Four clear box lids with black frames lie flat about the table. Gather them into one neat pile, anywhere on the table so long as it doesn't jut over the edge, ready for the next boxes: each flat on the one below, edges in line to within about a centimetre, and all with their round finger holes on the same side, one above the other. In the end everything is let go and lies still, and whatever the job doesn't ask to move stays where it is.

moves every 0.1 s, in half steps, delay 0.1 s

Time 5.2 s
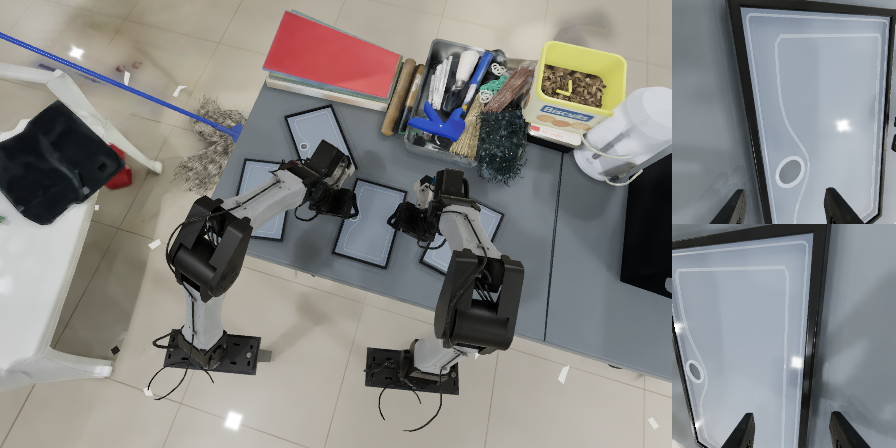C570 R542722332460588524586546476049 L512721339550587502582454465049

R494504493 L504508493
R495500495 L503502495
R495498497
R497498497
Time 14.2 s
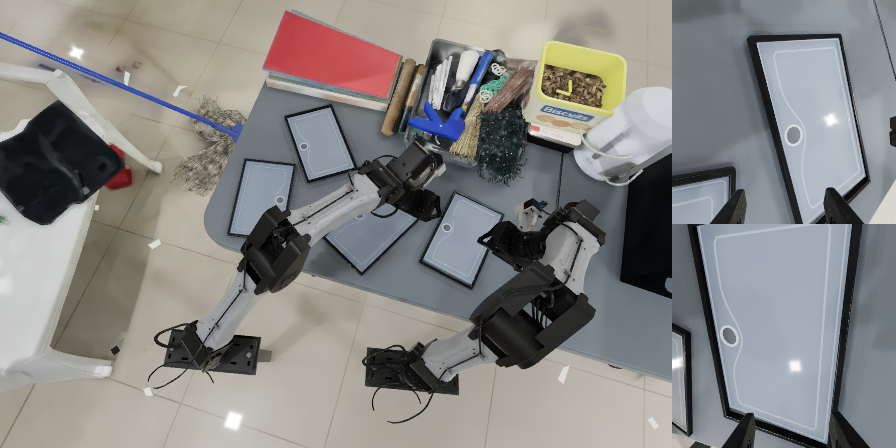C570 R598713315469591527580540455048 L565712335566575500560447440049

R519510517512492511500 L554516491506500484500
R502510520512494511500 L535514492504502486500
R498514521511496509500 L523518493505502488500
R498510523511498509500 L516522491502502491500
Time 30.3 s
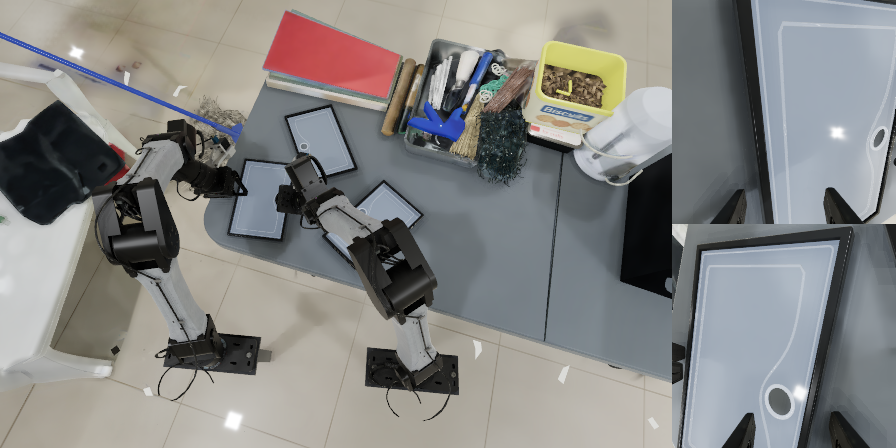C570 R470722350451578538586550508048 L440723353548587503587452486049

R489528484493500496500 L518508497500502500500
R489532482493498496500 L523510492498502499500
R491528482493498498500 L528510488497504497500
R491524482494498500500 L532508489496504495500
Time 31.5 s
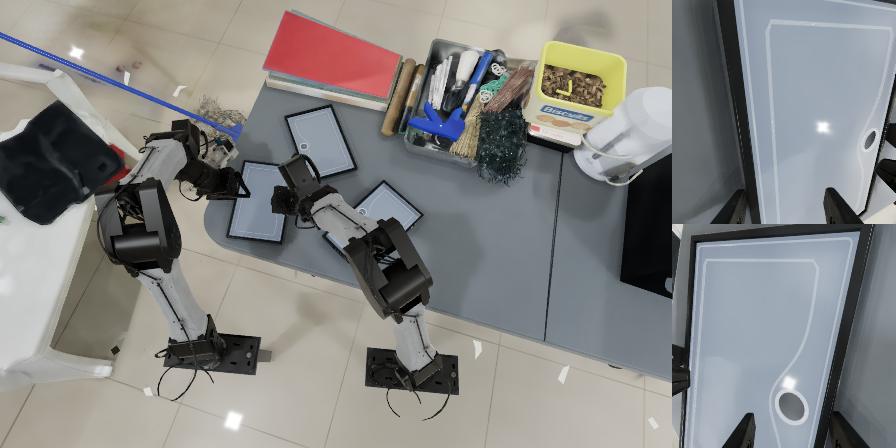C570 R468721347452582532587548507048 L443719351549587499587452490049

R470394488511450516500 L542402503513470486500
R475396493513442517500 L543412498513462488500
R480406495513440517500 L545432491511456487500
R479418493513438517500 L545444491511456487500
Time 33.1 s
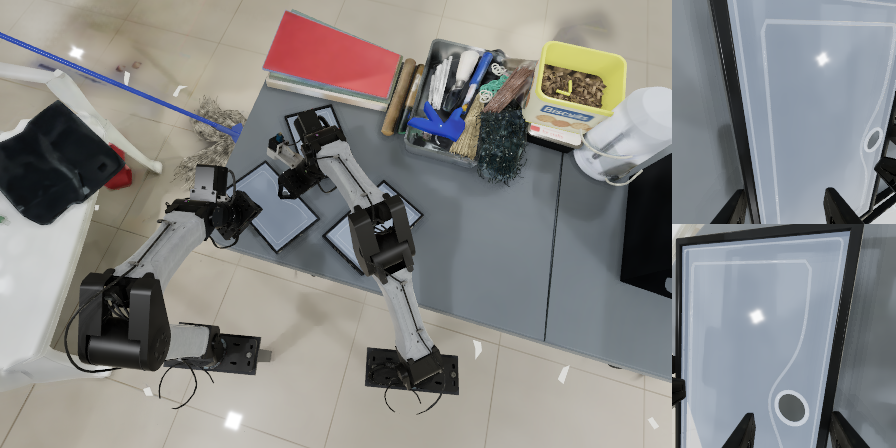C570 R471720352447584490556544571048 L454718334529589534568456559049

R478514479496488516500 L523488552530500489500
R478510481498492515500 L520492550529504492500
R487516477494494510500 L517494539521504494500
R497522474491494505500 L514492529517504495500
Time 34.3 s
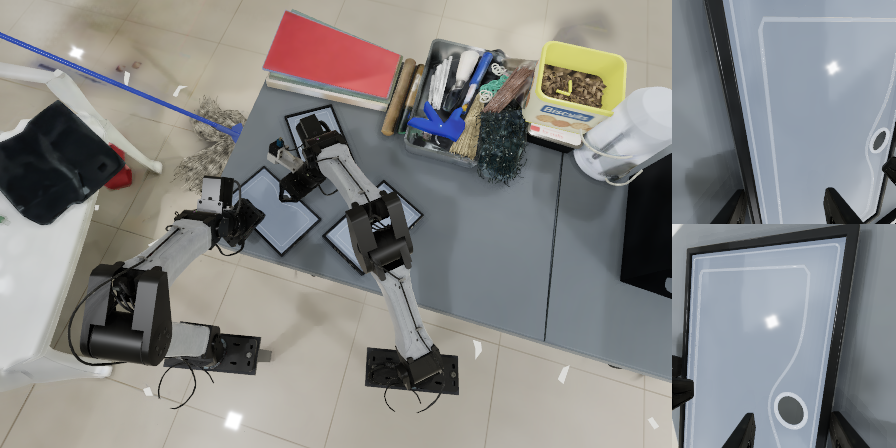C570 R471722353444582490553545572048 L454723334529589536566454559049

R517510508501500498500 L492496502506500500500
R516508506 L492496502
R514508506 L494496502
R514510504 L494496502
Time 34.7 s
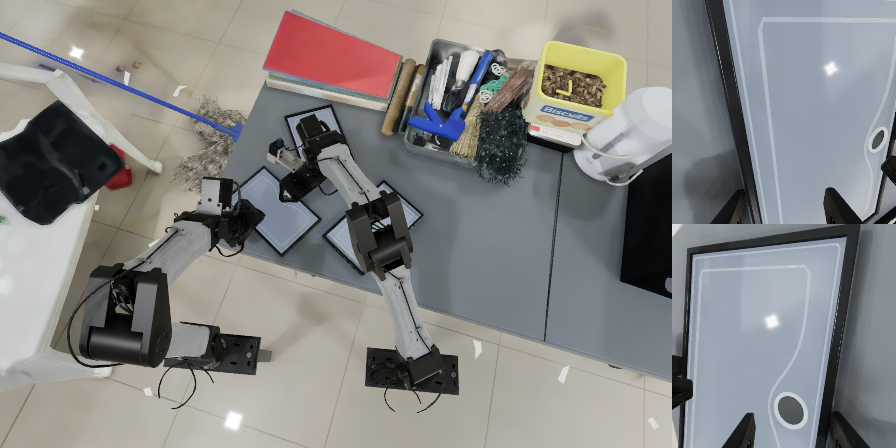C570 R471722353444582490553545572048 L454723334530588537566453559049

R514508504 L494496502
R514510504 L494496502
R516510504 L496496501
R514510504 L496496501
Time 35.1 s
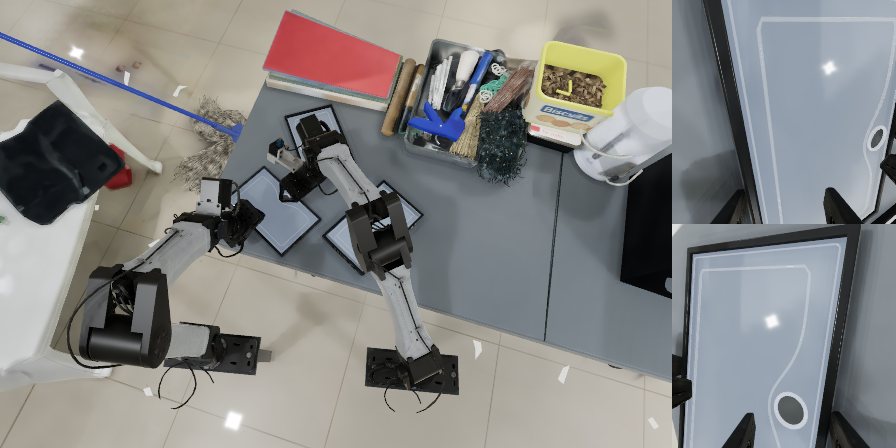C570 R471722353444582490552545572048 L454723334530588538566452558049

R514508504 L496498501
R511508503 L497498503
R511508503 L496498501
R509508504 L497498503
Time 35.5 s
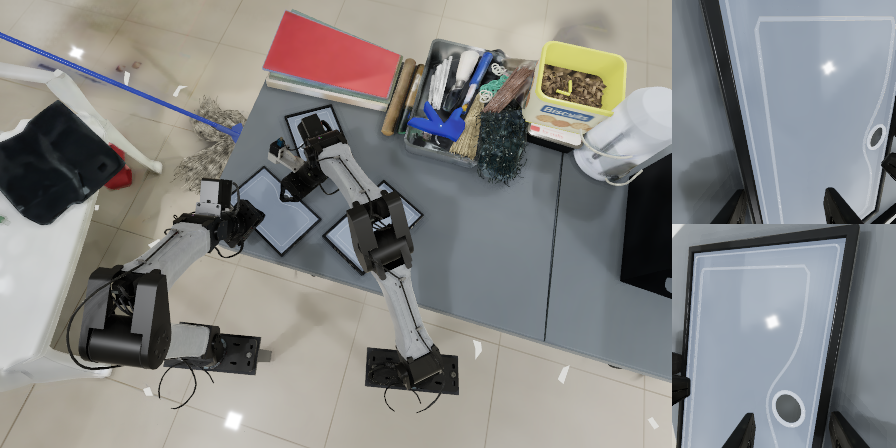C570 R472722353443582490552545573048 L454723334530587538567452557049

R507508502 L497498503
R506508500 L497498503
R506506500 L499498502
R506506500
R506506500
R506506500
R506506500
R506506500
R504506501
R504506501
R504506501
R504506501
R510504506 L495496495
R515502508 L489494491
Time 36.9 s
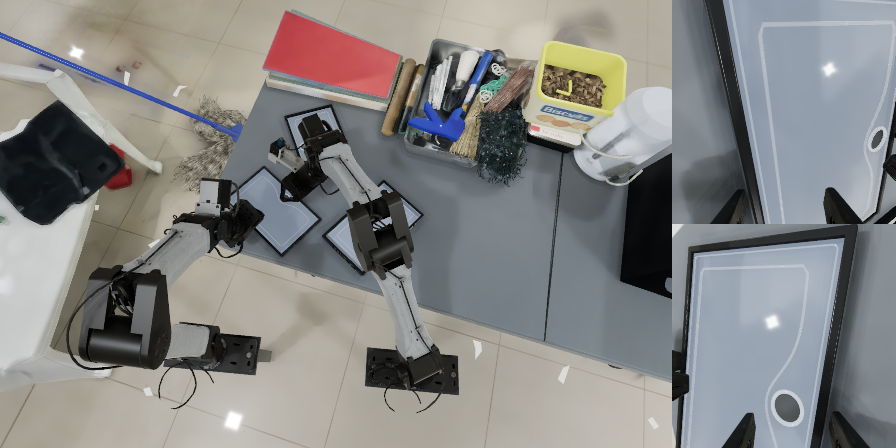C570 R472722354443582490552544573048 L453723334529588538567453558049

R524472510497506497500 L489470474496506501500
R525444507493508496500 L492450458492514500500
R512424505496518499500 L498434470496526499500
R490406501500524508500 L501424489502534499500
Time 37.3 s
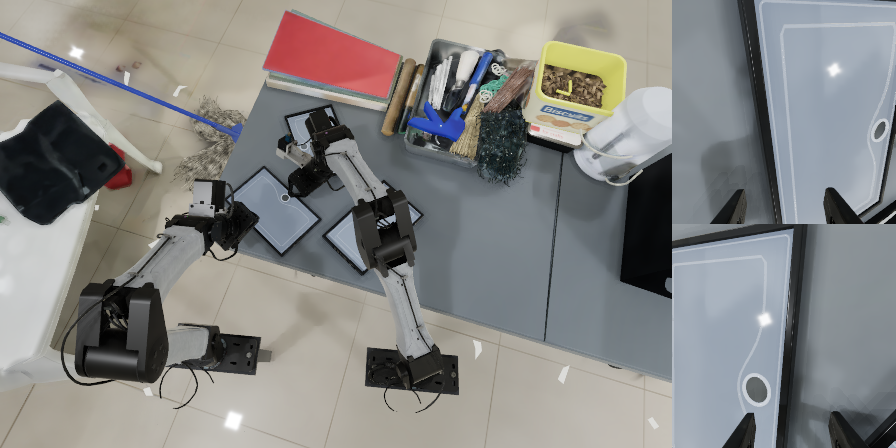C570 R480722358450586493560540569048 L450717331527589536569456557049

R475392484502532514500 L499432504506546498500
R473374479507538517500 L498440507506554498500
R471366477510542520500 L494452510506558498500
R466364483514544521500 L497464511506562498500
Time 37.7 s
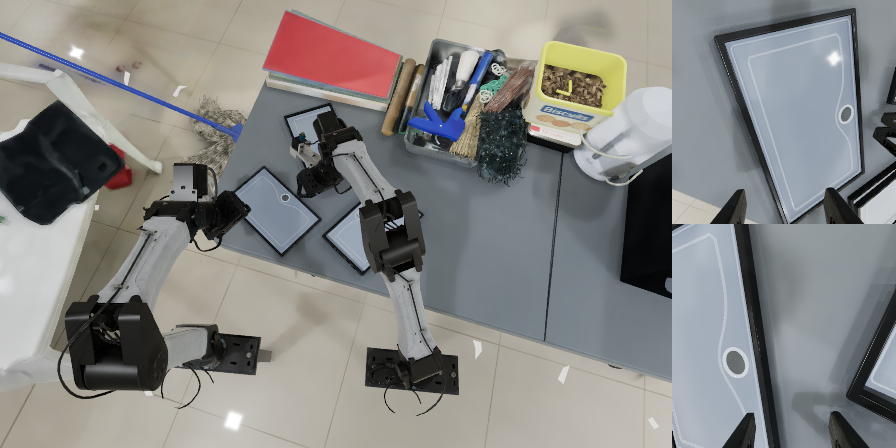C570 R485719354454589499575540552048 L446706334531588536579455541049

R464376481516546520506 L497476513504562499506
R464390477514548521506 L499480517506562498506
R465402472514550521509 L498482523508560498509
R466406474514550521506 L499486525508560498506
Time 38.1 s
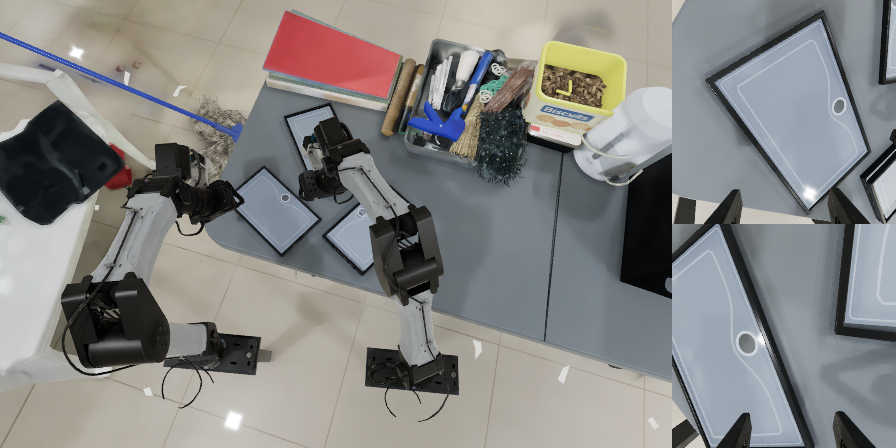C570 R488714348459590513589536528057 L442702339536589528590458516058

R464408475517552522508 L503490526507562496508
R461410474519552522505 L506494529507564496505
R460414468519552522505 L509496531507566496505
R455418467517550522500 L511498530507566496500
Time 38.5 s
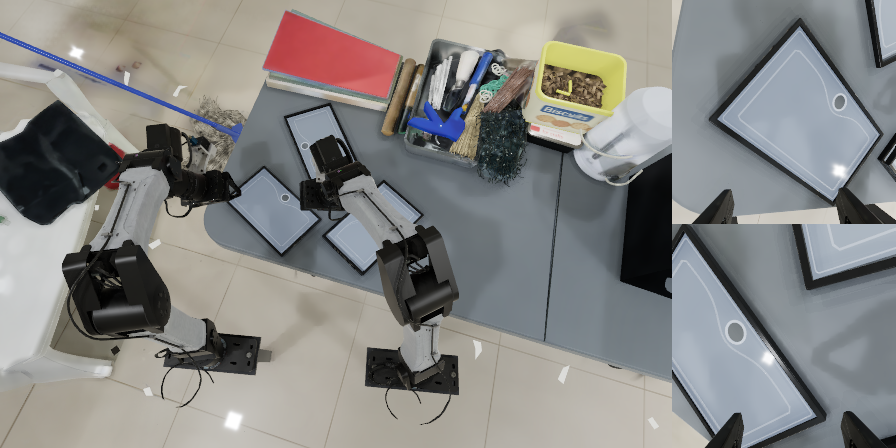C570 R489712342466591524594533506064 L439702344539590520592461493065

R453424467517550522500 L514502529505566496500
R455430467516552520500 L518506528505564495500
R455438465514552521500 L521512529505560495500
R452442464514552521500 L523516531505556495500
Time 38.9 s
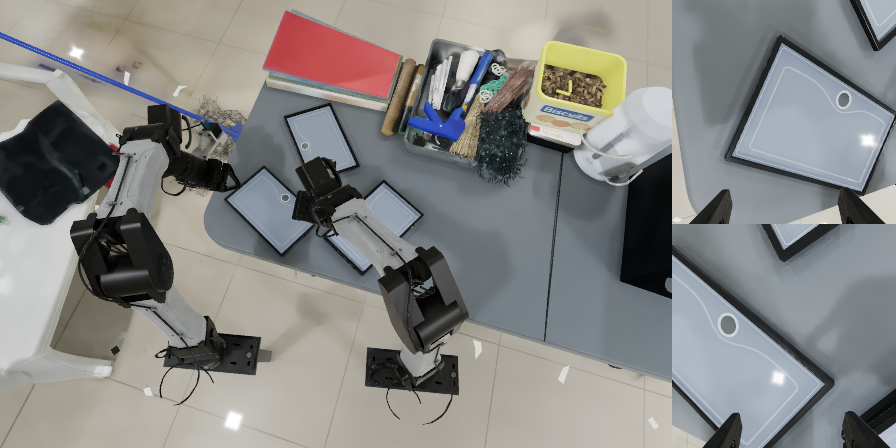C570 R488712335478591535593530479065 L438703353541591511586466462066

R451452466514552521500 L527522530505556495500
R449460467512552521500 L532526531505556495500
R450474469512554521500 L535540528505558496500
R449484475512556521500 L532552526506558498500
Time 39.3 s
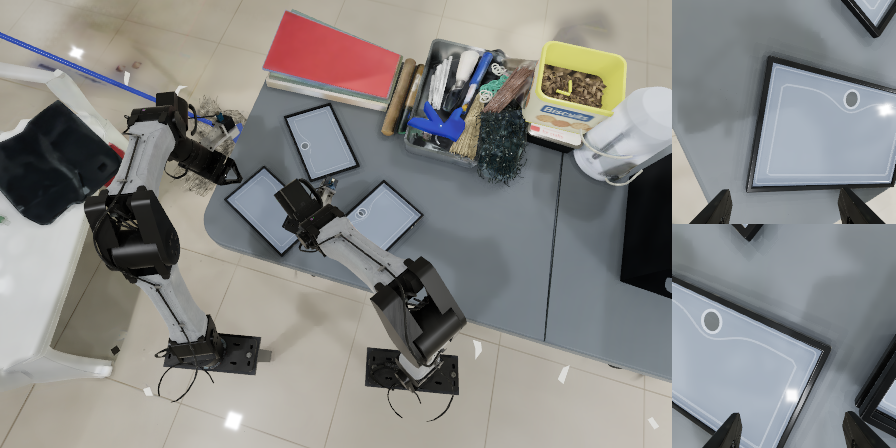C570 R486714329488590541586530459065 L440706359541591505576469443066

R456480483512540521500 L525542514503544497500
R462494490510530520500 L520544505501534496500
R465500493507522519500 L516540499500524494500
R463502494505516519500 L517542501500520494500
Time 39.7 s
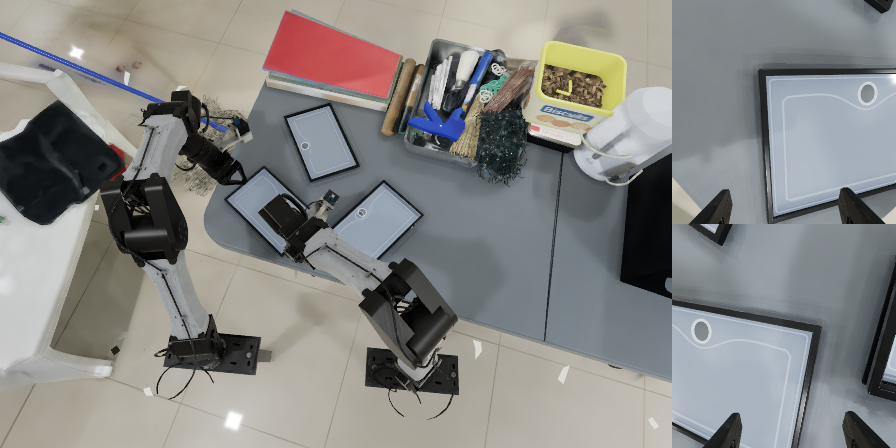C570 R485717328497588547576532444065 L441712361540592500565472430066

R458494491505508519500 L518536503500516492500
R458488491503500518500 L520536498498510492500
R457486494503496518500 L522534496495506491500
R456488492502492516500 L521534494495502491500
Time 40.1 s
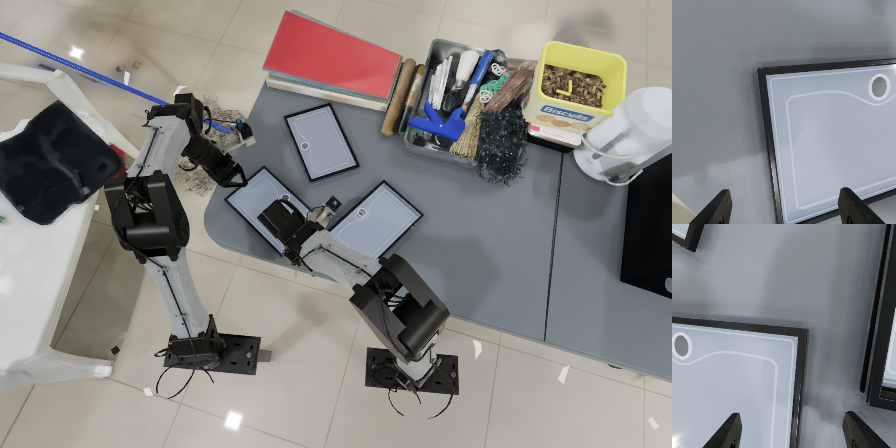C570 R485721328499588547573533440065 L441716361539592499562473426066

R457490489502492516500 L521534492495502491500
R457488489502490516500 L520534490493502490500
R454486492502490516500 L524528489495502491500
R453490495500490515500 L528524488495502491500
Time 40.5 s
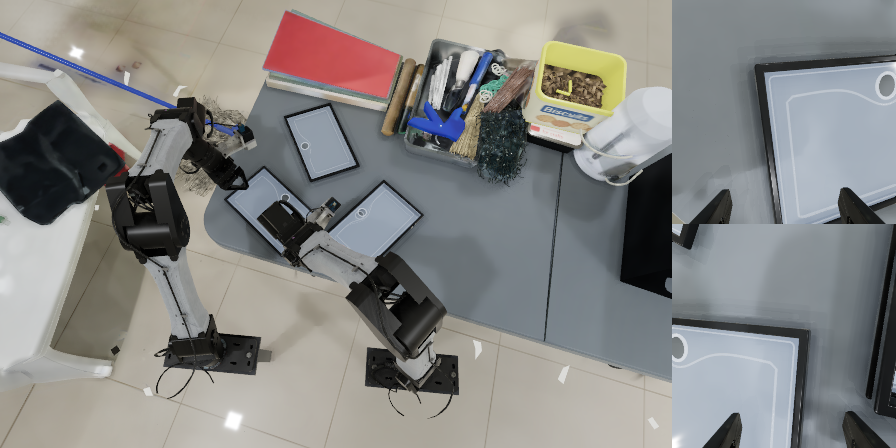C570 R484722329499588548572534440065 L441718361539592499562473426066

R454490492498490515500 L528522488495502491500
R454490492498490515500 L523512493495500491500
R454490490498490515500 L520506498497500490500
R454490490498490515500 L518506497497500490500
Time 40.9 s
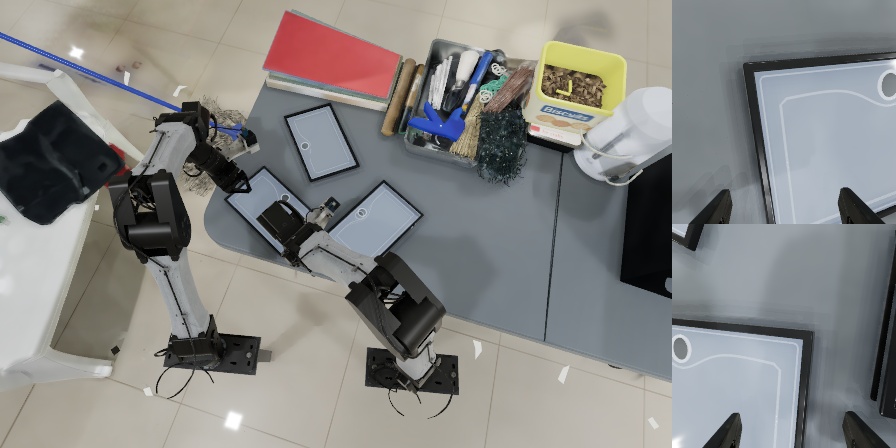C570 R484722329499587549572534440065 L442720360539592497561472426066

R456490490498490515500 L518506497497500490500
R456490490496490516500 L518506497497500490500
R456490490496490516500 L517506495497500490500
R456490490496490516500 L515506496495500491500
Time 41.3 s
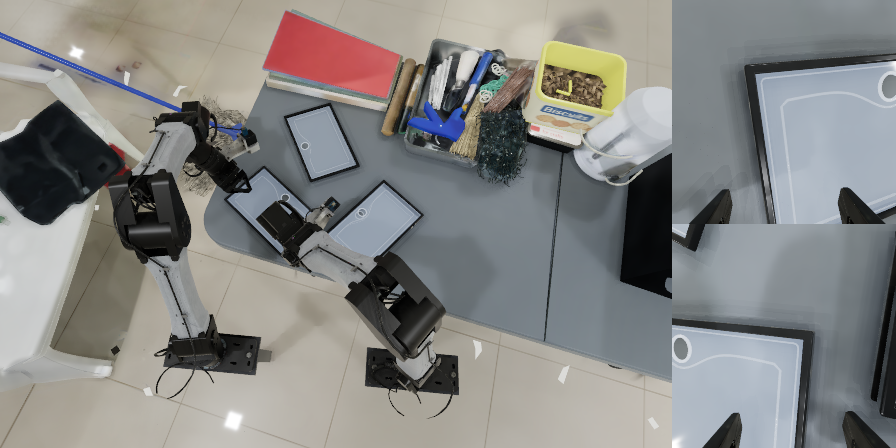C570 R484722329499587549573534440065 L443720360540591498561471426066

R454490490496490516500 L513506496496500493500
R454490490496490516500 L508504498
R454490490496490516500 L504502499
R455490488496490516500
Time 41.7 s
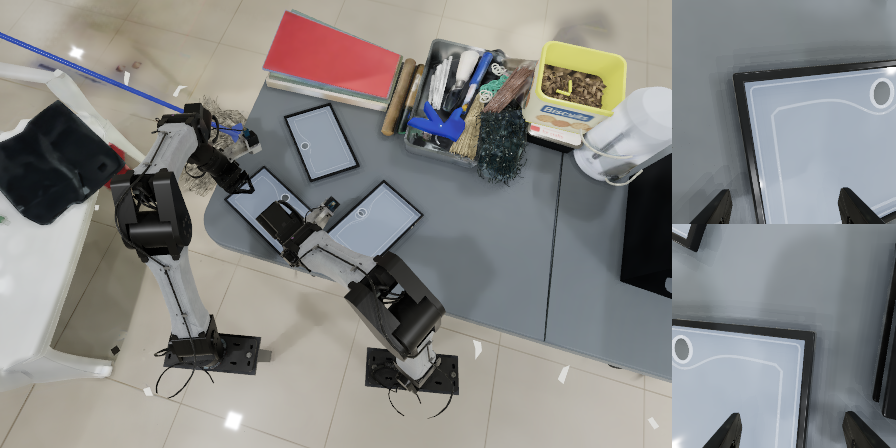C570 R484722329499587549573534440065 L445721359543590496560468426066

R455490488496490516500
R500500500500500500500 L500500500
hold
hold
R495500495
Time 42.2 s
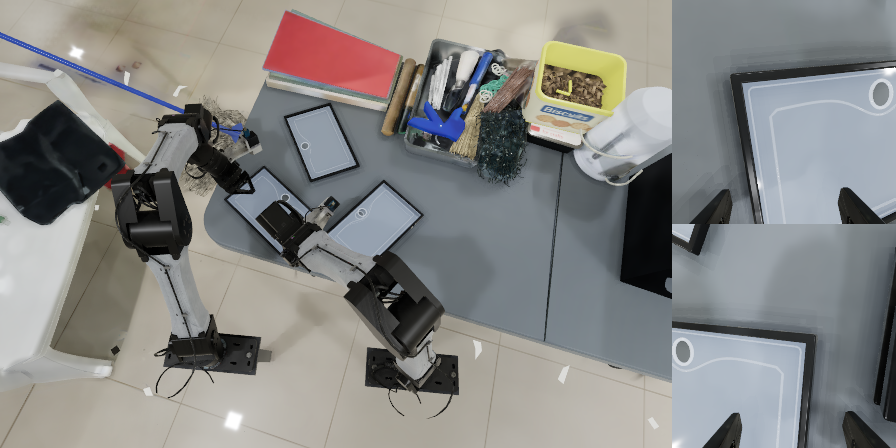C570 R484722330501586550573534440065 L445721359543590496560468427066

R494500493
R494500493
R494500493
R494500493
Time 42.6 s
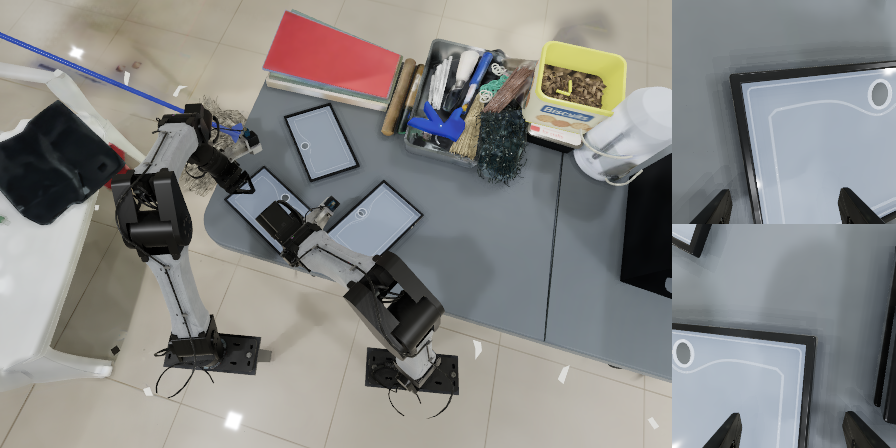C570 R484722330501586550573534440065 L445721359543590496560468427066

R494500493
R494500493
R494500493
R494500493
R495500495
R495500497
hold
R498498499
R484492494498496507500 L498498501
R474486491497494511500 L498496501
R470482488496492514500 L496494501
R465478485497492518500 L496494499
R461476486497490518500 L497494497
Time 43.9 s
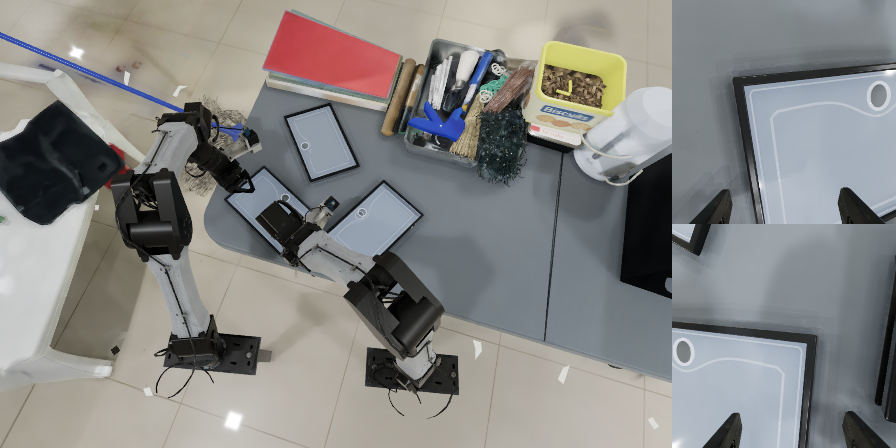C570 R483722329499587549573535441065 L445720360543590496560468426066

R461472486497492518500 L495496497
R465472487498492515500 L495496497
R467478493499494513500 L497502497
R470482498503494512500 L499508496
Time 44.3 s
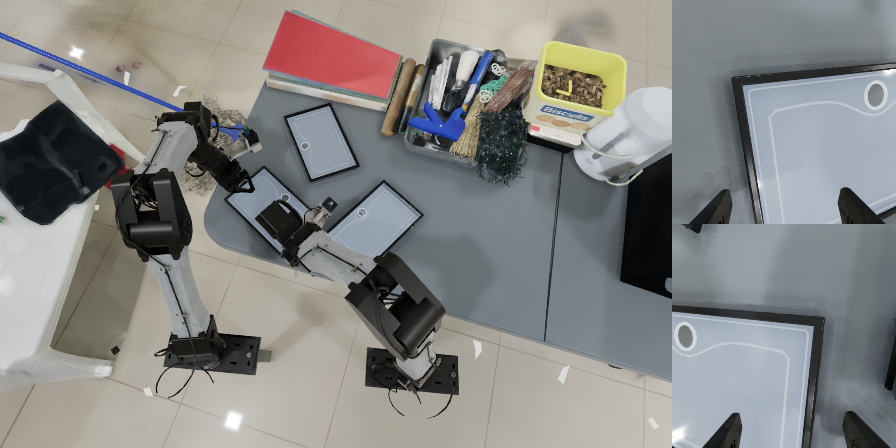C570 R481722328494588546573536441065 L445720359543590496560468427066

R473484499503496510500 L501510496
R475486501505496509500 L499510496
R475486501505496509500 L498510494
R475484501505496509500 L498508494
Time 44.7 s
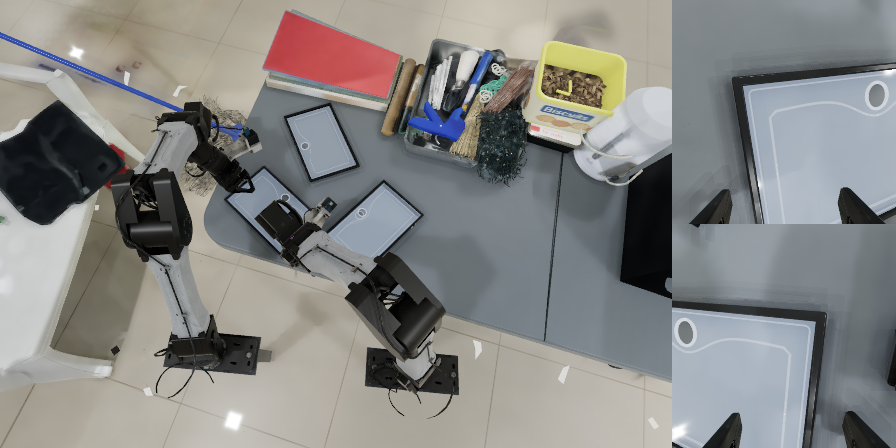C570 R481722328494588546573536441065 L445720360543590496560468427066

R475484501505496509500 L498508494
R475484501505496509500 L499506496
R478486502504498507500 L499504496
R482486503504500507500
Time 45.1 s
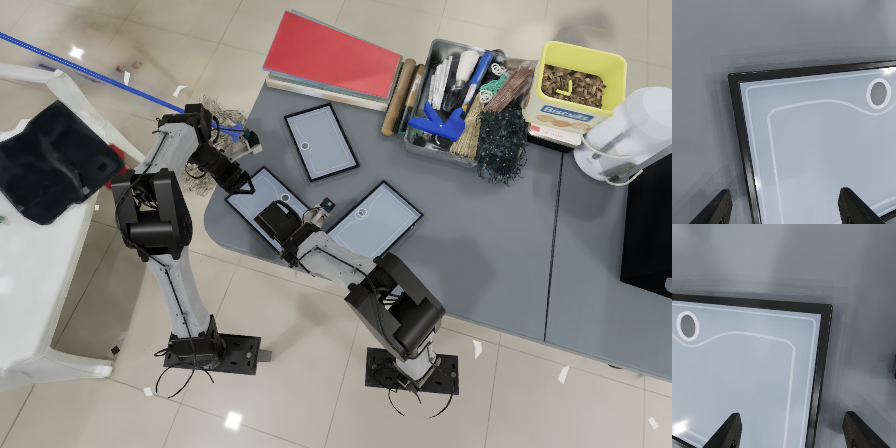C570 R479722327492589546573537442065 L445721359544590496560467427066

R489486505504500505500
R494486508505502503500 L499496502
R494486508 L499494502
R494486508 L499494502
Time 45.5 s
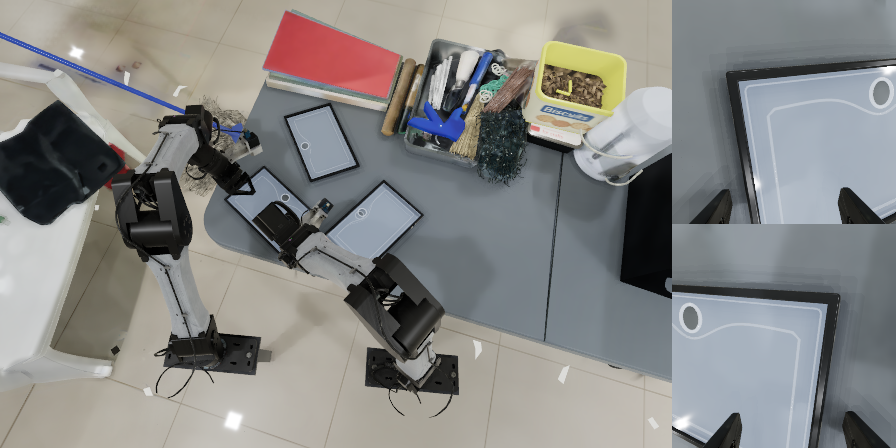C570 R478722327490589545573537442065 L445722359544590495560467427066

R496488507 L499494502
R501488510 L499496502
R503488512 L499494502
R503490512 L498496501
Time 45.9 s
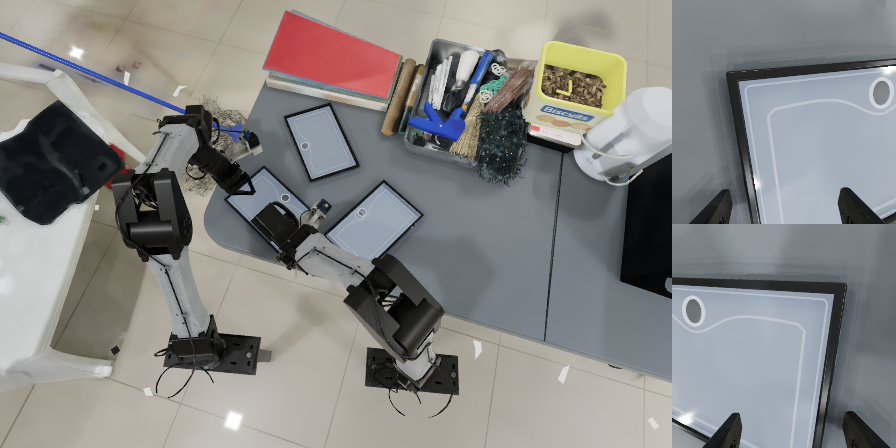C570 R477722326489589545572538443065 L445722359543590495560467427066

R505492509 L501496502
R506494507 L501496502
R508496506 L501496502
R507496504 L501496502
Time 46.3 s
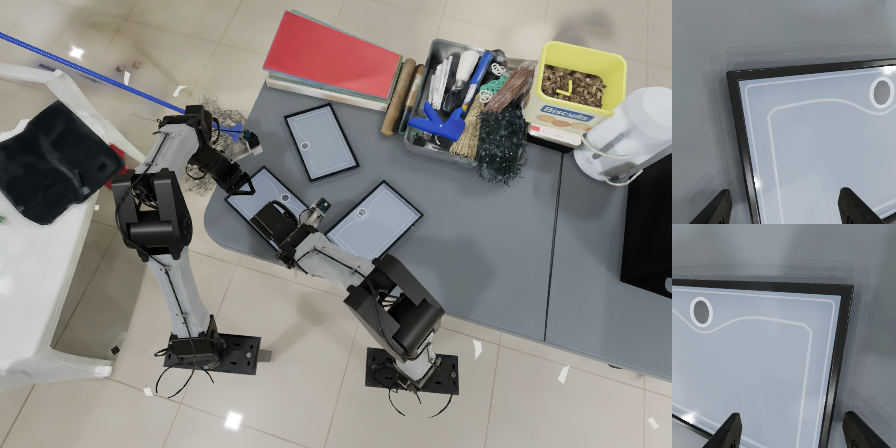C570 R477721327489588546572539443065 L445722359543590495560467427066

R505496503 L501496502
L501496502
L501496502
L501496502
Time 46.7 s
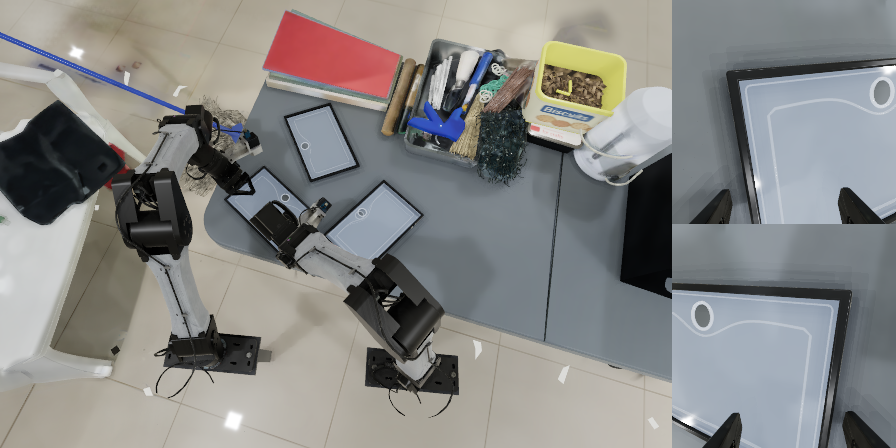C570 R477721327490588547572539443065 L445722359543590495560467427066

L500496500
R501508498 L499504498
R503518497498498499500 L501510498501500502500
R500520500 L506512492
R499522502 L508514485
R495522504 L512514478496502501500
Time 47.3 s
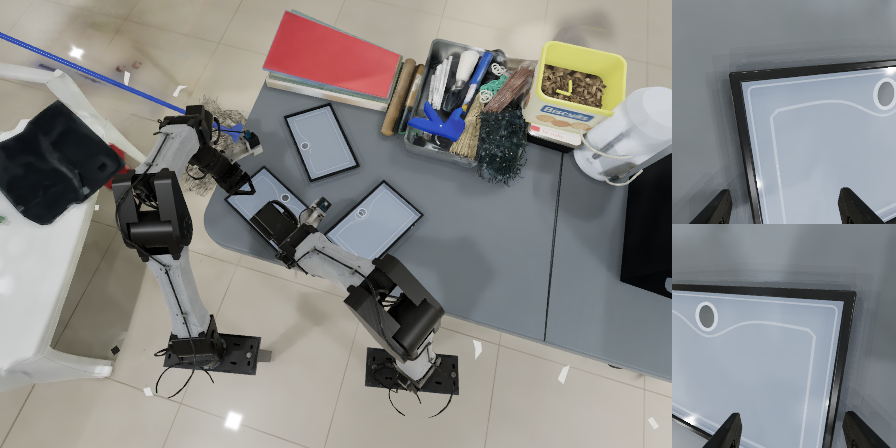C570 R477721328489587548572540443065 L445723358543590496560468427066

R491524505 L512514476494502500500
R488520508498498501500 L512514476491502498500
R488522508498498501500 L513514473489500497500
R484514511501498504500 L515508473490500494500
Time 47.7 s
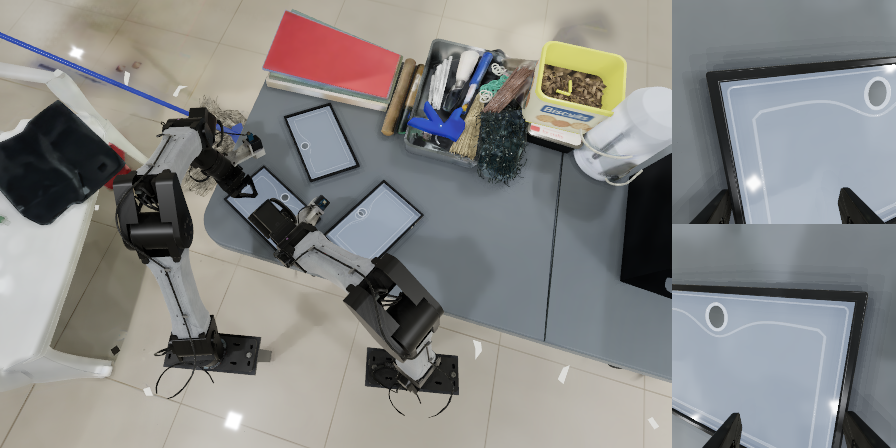C570 R476720329488587548571541443065 L446723357542590495560468426066

R478504519506498507500 L518504474490502494500
R480488516505498505500 L521484465488502493500
R485472513 L522464459483502492500
R489458505501494502500 L521444463483498490500
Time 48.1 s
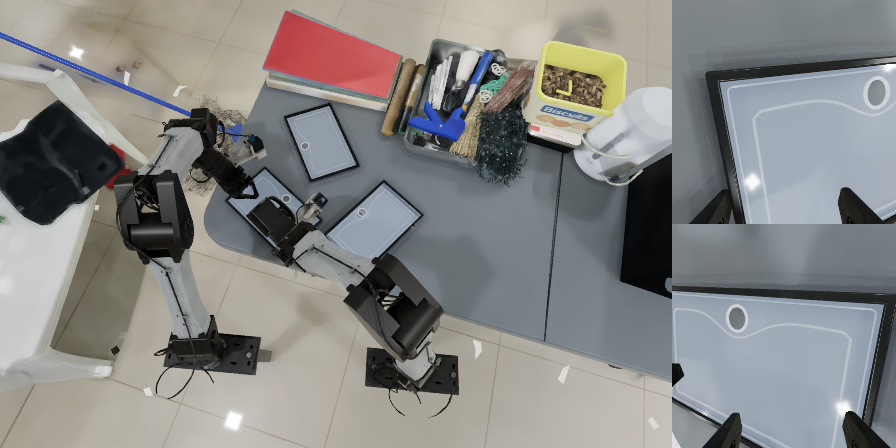C570 R473717331485585551570546445065 L448722355542590492559466427066

R496450499498490499500 L519428472485494490500
R510444497499484498500 L527426486493484490500
R521442500500478500500 L535430492499474490500
R548452501499468498500 L548442486500462492500
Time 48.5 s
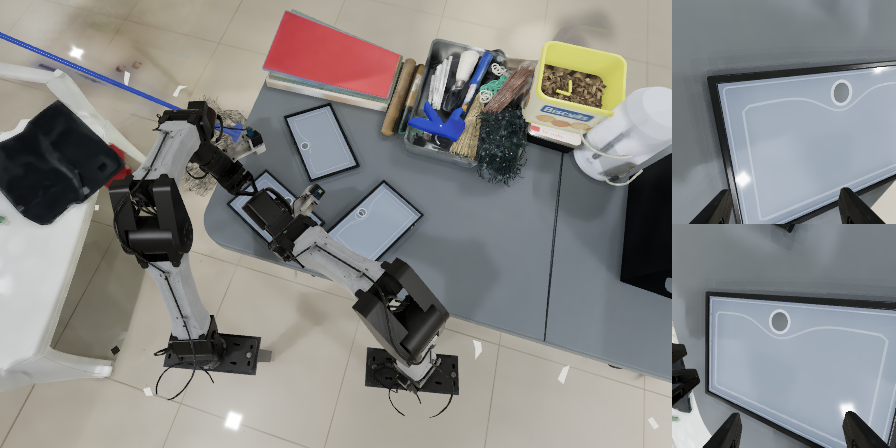C570 R473707333482583553571548449065 L450711354544589494563464431066

R565466502499456496500 L555456480500452492500
R552492492496462493500 L542480486498462492500
R552510485493454490500 L543488490500458492500
R551518483491444490500 L545492489500454492500
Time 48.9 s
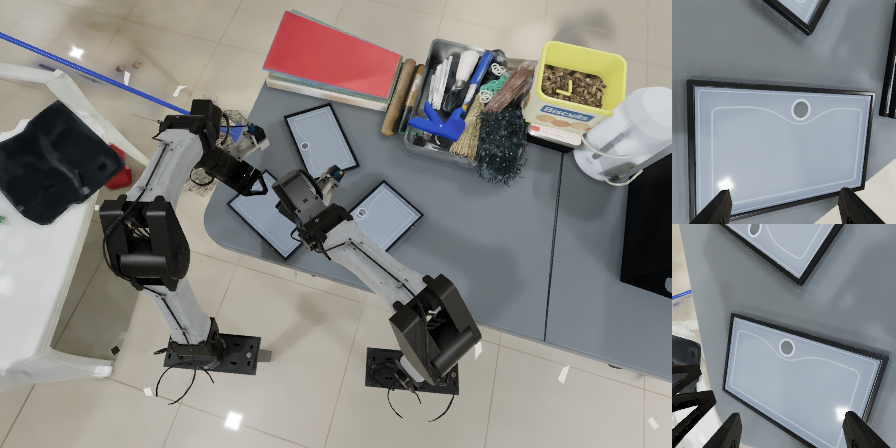C570 R484698337476581554577550460065 L457704350545589503574464443066

R563522480491436490500 L556494478499450490500
R571514486493434491500 L564486478503448489500
R563516480494428493500 L563486486507444490500
R556524476492424492500 L560490491506442492500
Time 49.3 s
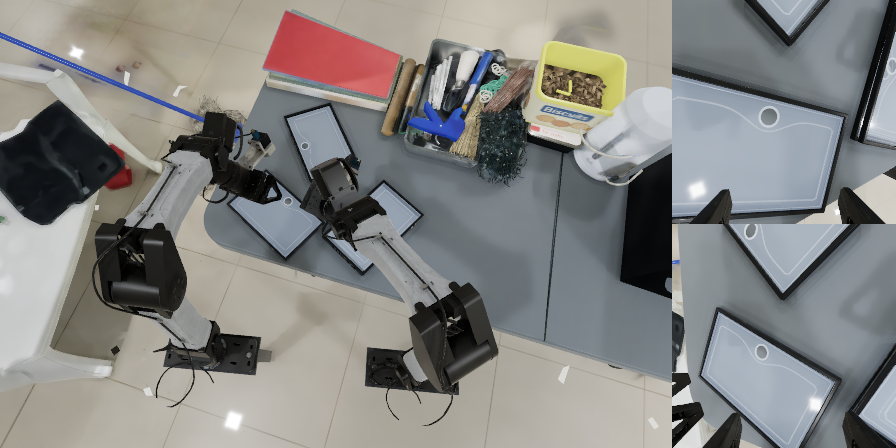C570 R498697339469583547586545478065 L467702342547588512583461461066

R554532470490422493500 L559492494506440492500
R551532469488422495500 L559494496506438492500
R546528472489424499500 L559496496506436490500
R543524477490426503500 L559496496507436490500
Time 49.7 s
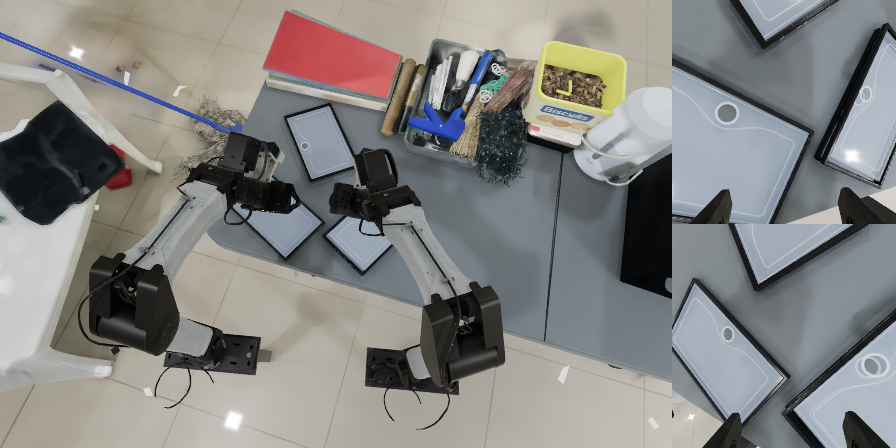C570 R511699338462586534592540503065 L478700336544587524590459482066

R540528474488426503500 L560496498507434490500
R537528471487424506500 L562498497507432490500
R537528471486426508500 L564500498505430488500
R539526470486428508500 L566504498503428489500
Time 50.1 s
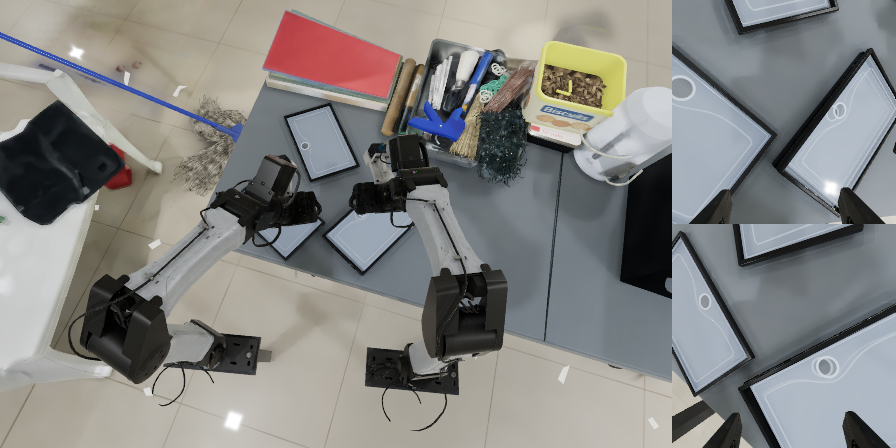C570 R522701339457588520588537528065 L491699330539585535590457504066

R520522467486446510500 L536506511504444493500
R518522470489448512500 L535514505503444495500
R524522475489450512500 L539522497501442498500
R535528486488448510500 L557528488501440498500
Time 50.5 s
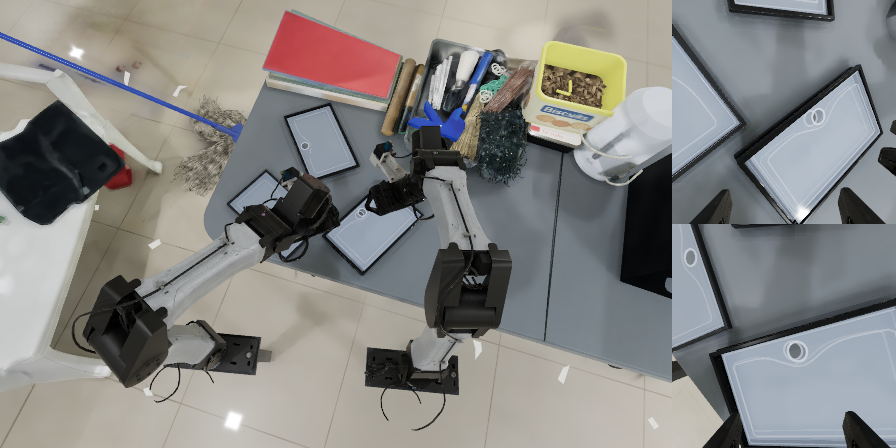C570 R529702339455589509580535548065 L498699327532584543585454526066

R544534487488448508500 L570526482501440496500
R523530479488460510500 L542520501503448497500
R517536479488462510500 L538524508505452496500
R516540483488466510500 L541530505505458496500
